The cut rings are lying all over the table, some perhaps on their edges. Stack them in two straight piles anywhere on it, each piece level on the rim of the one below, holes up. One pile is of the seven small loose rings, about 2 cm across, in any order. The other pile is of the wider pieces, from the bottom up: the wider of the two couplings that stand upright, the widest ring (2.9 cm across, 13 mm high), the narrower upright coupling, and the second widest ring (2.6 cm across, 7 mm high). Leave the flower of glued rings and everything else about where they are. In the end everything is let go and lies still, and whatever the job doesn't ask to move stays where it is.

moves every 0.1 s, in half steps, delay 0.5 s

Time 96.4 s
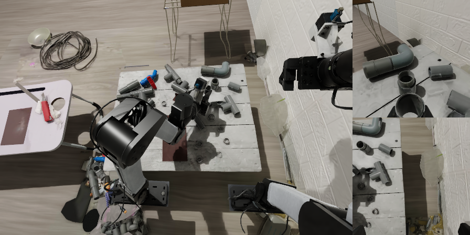C565 R567600317501589545600501494094 L515654347557526578581502441025

L491460511511492488500
L491460511512492490500
L491460511512494490500
L491460511514494490500
L491460511514494490500
L500500500500500500500
L500500500
hold
L497484505505498496500
L498478507507496496500
L495464512512494492500
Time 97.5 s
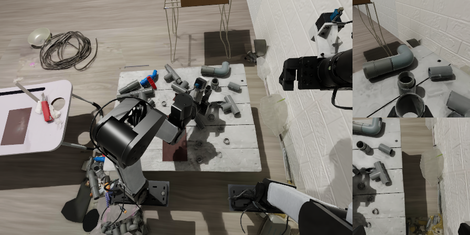C565 R567600317501589545600501494094 L515654347557525578580501441025

L490446515517490487500
L486436518520488484500
L488436518521490486500
L488442516519490486500
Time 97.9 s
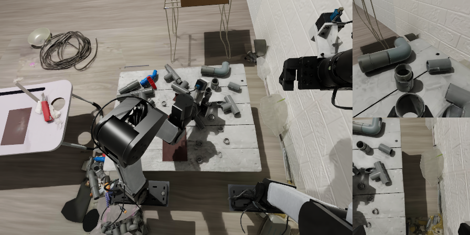C565 R567600317501589545600501494094 L515657346558530576580500439025

L487448514515490487500
L487450514516490489500
L487452512514490490500
L487452512514490490500
L487452512514490490500
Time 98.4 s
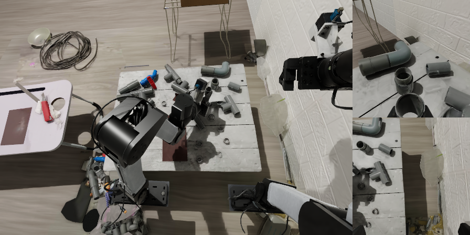C565 R567600317501589545600501494094 L515656346558527577579500439025

L487452512514490490500
L487452514514490490500
L489454512514492490500
L493460510512494490500
L494468508508496492500
L493472506507496494500
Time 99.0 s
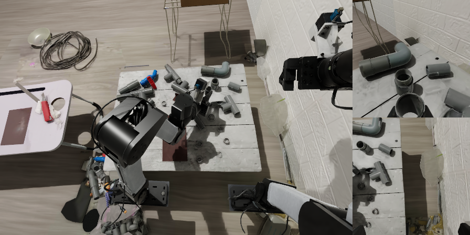C565 R567600317501589545600501494094 L515655347558526577580501440025

L495474505507496494500
L495474505507496494500
L495476505507496494500
L495476505507496494500
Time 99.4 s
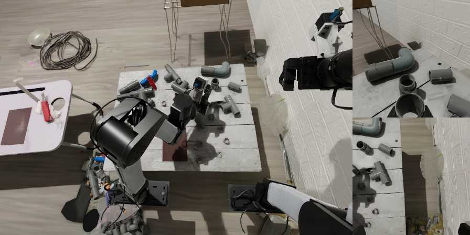C565 R567600317501589545600501494094 L515653347557523579581501441025

L495476505507496494500
L495478505507498496500
L497478503505498496500
L497478503505498496500
L497478503505498496500
L497480503505498496500
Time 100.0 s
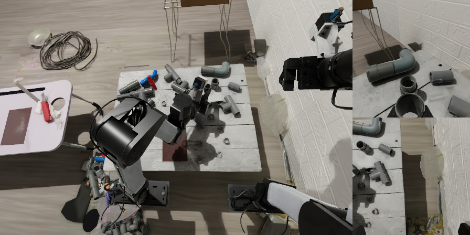C565 R567600317501589545600501494094 L514652348557522579581501442025

L497480503505498496500
L497482503505498496500
L497484503
L497486503
L497486503
L497486503
L497486503
